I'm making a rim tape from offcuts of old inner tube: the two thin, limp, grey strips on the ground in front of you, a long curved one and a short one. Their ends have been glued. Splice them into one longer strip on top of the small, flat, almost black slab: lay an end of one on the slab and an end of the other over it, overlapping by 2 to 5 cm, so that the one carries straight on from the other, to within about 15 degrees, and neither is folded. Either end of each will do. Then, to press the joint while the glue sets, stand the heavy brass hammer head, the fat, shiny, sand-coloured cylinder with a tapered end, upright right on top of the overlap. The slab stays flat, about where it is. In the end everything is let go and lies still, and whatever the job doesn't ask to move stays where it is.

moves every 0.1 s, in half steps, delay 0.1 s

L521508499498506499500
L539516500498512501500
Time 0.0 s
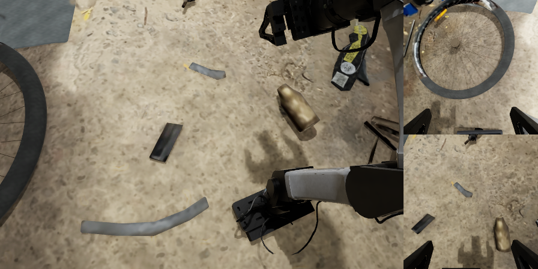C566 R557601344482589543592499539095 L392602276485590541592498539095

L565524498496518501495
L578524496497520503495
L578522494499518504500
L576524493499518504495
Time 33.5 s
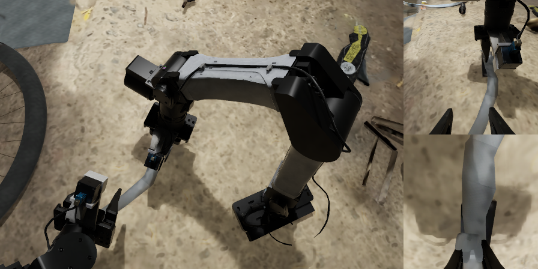C566 R508670312498599489406502534023 L480648279530545584594500466044

R494502515508500502522
R495500513508500502522
R497500510506500502513
R498500506
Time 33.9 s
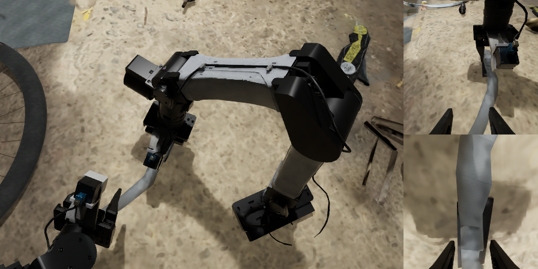C566 R508671313497600491406500535043 L480648279530545584594500466044

hold
hold
hold
hold
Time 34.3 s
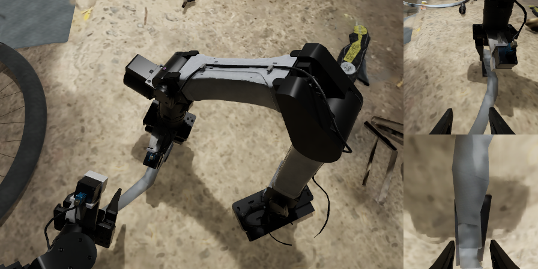C566 R507670314497600493406499535044 L480648279530545584594500466044

R501476498
R501450498
R510432503499506498500
R515422506499510498500
R538440512498526493505
R559460513497538489505
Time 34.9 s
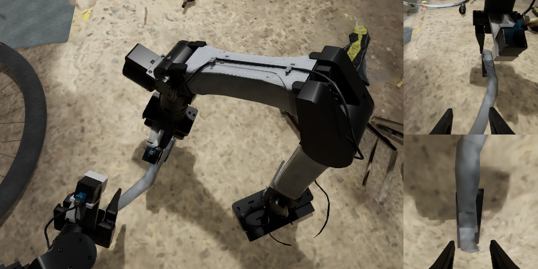C566 R507662314495600494407497536044 L480648279530545584594500466044

R571474521495550486506
R575480520497552487500
R578486518496554484505
R578488516496554484500
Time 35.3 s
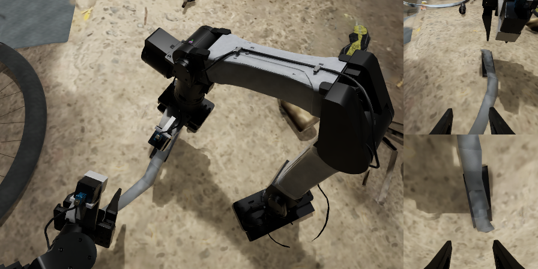C566 R516657318497600495418500557051 L480648279530545584594500466044

R576486518495554486505
R576486516495554486500
R576486516495554486506
R576486516495554486500
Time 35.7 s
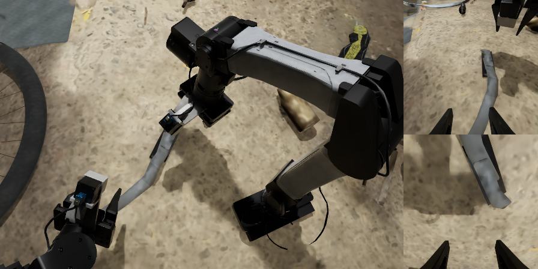C566 R527654322500600496436503577057 L480648279530545584594500466044

R577488514495554486505
R575488513495554486500
R575486513495554486505
R573486513495554486500
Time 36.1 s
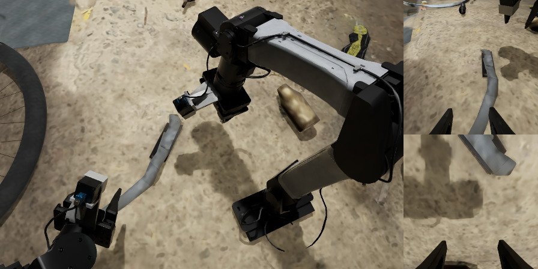C566 R536652326503600496457505590062 L480648279530545584594500466044

R573486513495554488506
R570486516497552489500
R570486518499552489505
R569484520499552489500
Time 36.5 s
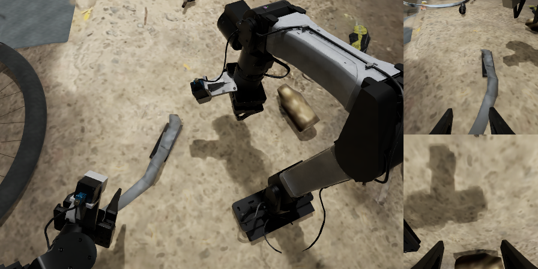C566 R549651329507599493488508599070 L480648279530545584594500466044

R567484522499552489505
R566484526501552490500
R566488526499552489506
R566492524499552489500
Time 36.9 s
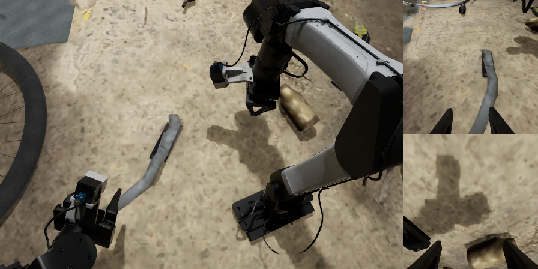C566 R558650332509599492512507599075 L480648279530545584594500466044

R568496524496552491505
R566500524494552490500
R568502526494552490505
R566504526496552491500
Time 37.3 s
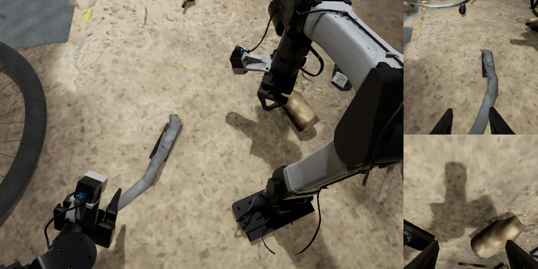C566 R569649335510599490539505592081 L480648279530545584594500466044

R566504524496552491506
R566506524496552491500
R547504518496538493500
R543506517496534493500
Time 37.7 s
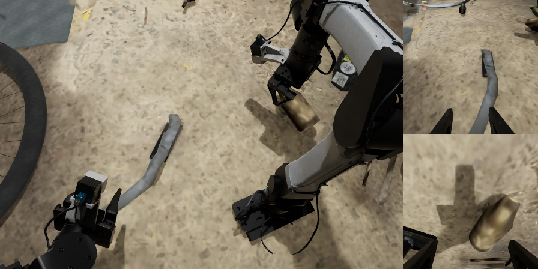C566 R579649339511599487562503578088 L480648279530545584594500466044

R539506516496532493500
R541506519497532495500
R534506513497526495500
R528504511497522497506
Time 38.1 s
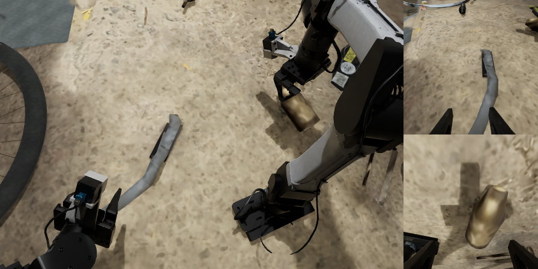C566 R585650341511598485575501567088 L480648279530545584594500466044

R524504512497518497506
R526504513497518497500
R527506509497518497500
R525506509497516497500
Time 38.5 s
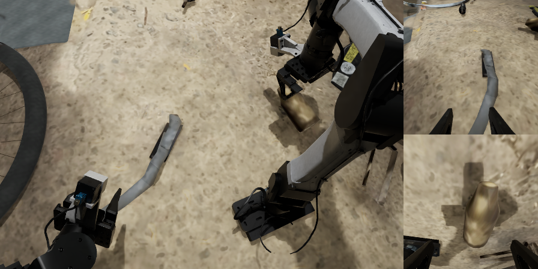C566 R589651343511598484581500558093 L480648279530545584594500466044

R524506510497516497500
R522506512497514497500
R518504511497510497500
R513504507496506499500
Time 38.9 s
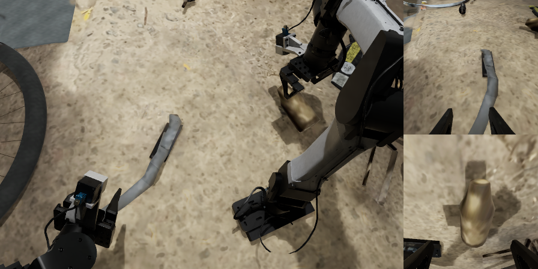C566 R591651343511598483585499553093 L480648279530545584594500466044

R511502507
R509504504
R509504504
R509504504
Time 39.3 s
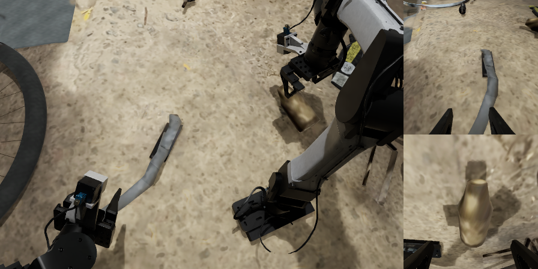C566 R591651344511598483586499552093 L480648279530545584594500466044

R508504502
R504502499
hold
hold
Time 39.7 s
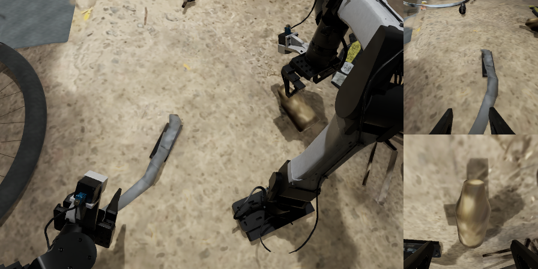C566 R592652344511598482586500551093 L480648279530545584594500466044

hold
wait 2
R503520497497500497500
R506540493493502496500
R509560490489502493500
